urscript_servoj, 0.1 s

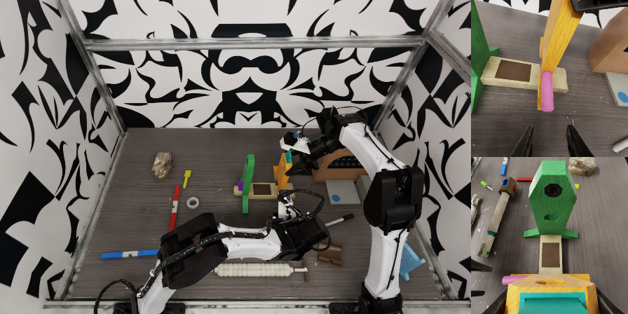R joints 9 121 111 -71 -48 -79, 412 -109 183, -3 75 -66, 100 4 1, 68. L joints -69 119 78 -10 -51 -58, 287 -102 98, 86 -8 -51, 2 -98 19, 31. Camera -126 59 882, 63 0 -78, 0 -100 0
servoj([0.1593, 2.1193, 1.9442, -1.2453, -0.8421, -1.3752]) # right
rq_move(63) # right
servoj([-1.2070, 2.0712, 1.3672, -0.1769, -0.8965, -1.0092]) # left
rq_move(166) # left

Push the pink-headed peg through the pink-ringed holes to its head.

rq_move(102) # right
servoj([-1.2100, 2.0691, 1.3796, -0.1776, -0.9265, -1.0136]) # left
rq_move(163) # left
